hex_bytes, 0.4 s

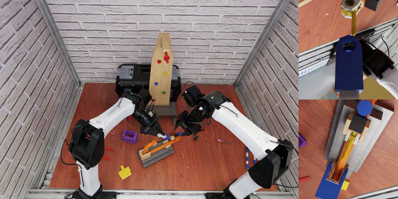R 144 678 363, -40 92 -3, 66 27 -70, 33. L 64 700 357, 71 59 -39, 71 -61 36, 13. Camera 887, 1 78 63, 100 -1 0

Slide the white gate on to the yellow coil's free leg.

800800800800800800A1783A7FE84B7F67F17FCEBA
